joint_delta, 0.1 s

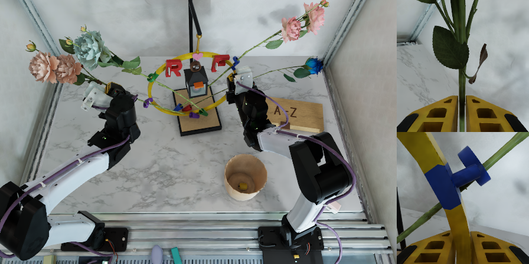R joints 25 99 49 48 12 -7, 477 -141 224, 98 19 -2, 19 -97 13, 10. L joints -29 73 47 18 -56 -47, 378 243 286, 90 43 -9, 38 -66 65, 5. Camera -158 -9 950, 50 -1 -87, -1 -100 1

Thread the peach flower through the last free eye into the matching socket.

R500500500500500500490 L484519480535460475495
